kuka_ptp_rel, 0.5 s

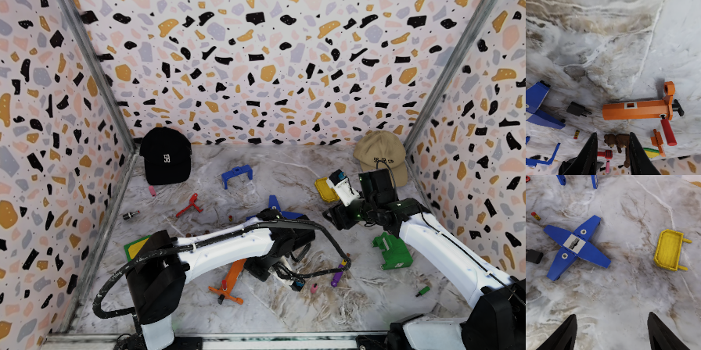R joints 18 76 58 -34 -12 -14, 328 -164 171, 53 38 -76, 59 -81 0, 63. L joints -60 102 82 -75 -13 64, 185 57 112, 17 17 -97, -82 56 -4, 28. Camera -139 70 867, 65 -3 -76, -2 -100 3

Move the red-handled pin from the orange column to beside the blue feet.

R: GRIP(63.2)
L: PTP_REL {A1 -8.09, A2 -7.37, A3 -8.61, A4 -2.19, A5 -6.62, A6 2.16}
L: GRIP(26.9)
